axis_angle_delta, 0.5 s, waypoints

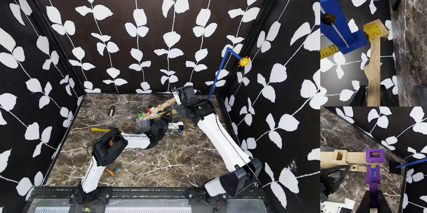R 386 -176 305, 76 0 -65, 35 -84 41, 11. L 433 -116 156, 92 -39 -9, -6 11 -99, 22. Camera -118 -48 892, 64 -1 -77, 0 -100 1

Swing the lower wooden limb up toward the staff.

right rotation: -0.66 0.11 0.74 0.1; gripper: 0.0
left position: 0.0 -0.1 0.8; rotation: -0.72 -0.55 -0.43 0.9; gripper: 2.1
